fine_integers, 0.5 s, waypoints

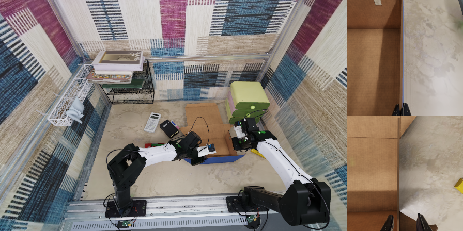R 271 -304 127, 36 -4 -93, 4 -100 6, 28. L 216 -117 91, 2 -71 -70, -100 -3 1, 2. Camera -109 46 883, 63 0 -78, -3 -100 -3
27083,-30430,12655,30391,776,5636,2794,21555,-11725,9101,17847,-17251,7416,243

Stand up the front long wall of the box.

29145,-30027,14509,30311,248,7288,2838,21152,-11718,9110,17810,-17335,7242,0
